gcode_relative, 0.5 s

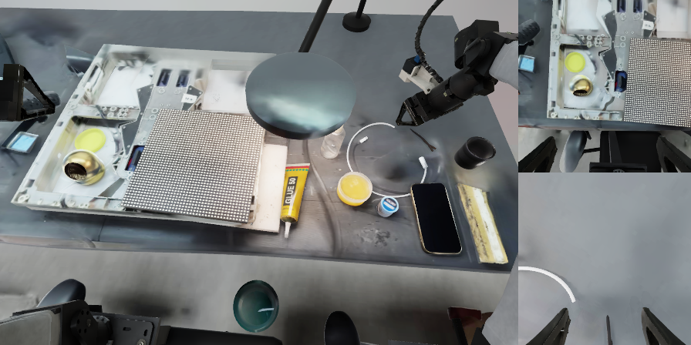R 526 -316 33, 26 20 -94, 51 -86 -4, 69. L 271 362 303, 45 2 -89, 3 -100 -1, 93. Camera 49 9 566, 48 6 -87, 8 -100 -3

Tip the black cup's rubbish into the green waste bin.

T1 G91 G1 X-38.8 Y-51.8 Z28.3 A7.4 B-10.2 C3.7 S80.0
